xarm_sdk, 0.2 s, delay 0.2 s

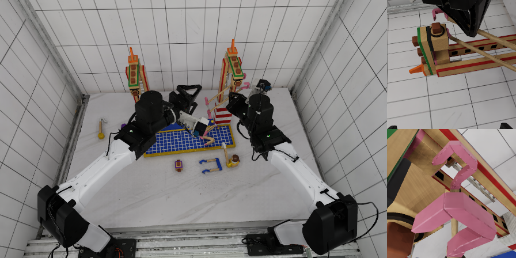R 444 -162 323, 94 26 -23, 3 -72 -70, 6. L 392 -28 378, 66 -74 -12, 1 17 -99, 76. Camera -99 -2 933, 55 -2 -83, -4 -100 0
right.set_servo_cartesian([444.2, -162.1, 322.6, -108.0, -42.9, -61.8])
right.set_gripper_position(58)
left.set_servo_cartesian([392.0, -27.6, 377.6, -97.1, 6.7, -138.8])
left.set_gripper_position(684)

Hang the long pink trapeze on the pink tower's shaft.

right.set_servo_cartesian([447.4, -162.0, 343.8, -101.1, -43.5, -66.6])
right.set_gripper_position(0)
left.set_servo_cartesian([391.9, -27.5, 377.6, -97.0, 6.7, -138.8])
left.set_gripper_position(693)
